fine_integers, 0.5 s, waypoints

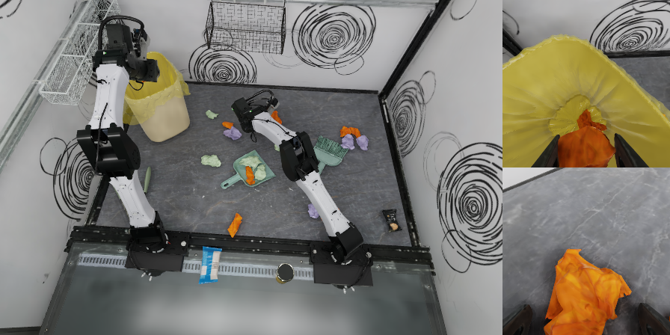R 538 -58 14, 61 -46 -64, -61 -79 0, 92. L 510 367 287, 67 -3 -74, -5 -100 0, 43. Camera -198 -13 945, 48 2 -88, 6 -100 1
53798,-5781,1436,24867,-8425,11629,9206,51026,36657,28729,29161,-759,11246,4324

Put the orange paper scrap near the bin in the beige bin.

53737,-5401,1207,25050,-8355,11554,9306,51280,36439,30018,28884,-863,11872,0
